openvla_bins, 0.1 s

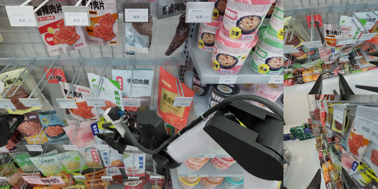R -129 123 620, -93 -10 36, 34 -64 69, 32. L -327 60 478, 15 -18 97, 99 11 -13, 25. Camera 1908, 0 -73 -68

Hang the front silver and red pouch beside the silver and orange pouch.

129 115 116 129 126 131 90 128 128 128 128 128 128 70
